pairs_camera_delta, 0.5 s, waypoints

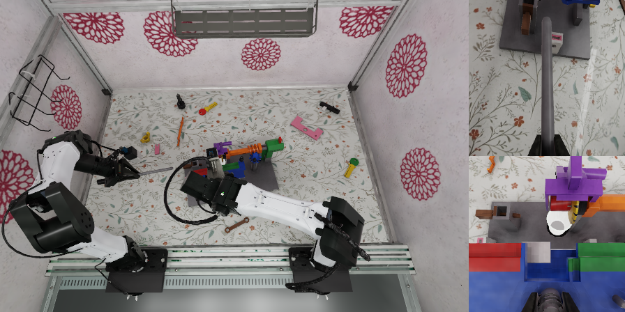R -57 71 784, -11 -21 97, 98 -19 7, 16. L -334 64 821, 64 28 71, 26 79 -55, 10. Camera 905, -2 -44 -90

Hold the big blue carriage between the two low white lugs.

R: grip=-16 | L: position x=+0 y=+50 z=+67 rotation rx=-17.3 ry=+9.3 rz=-1.4 grip=-10
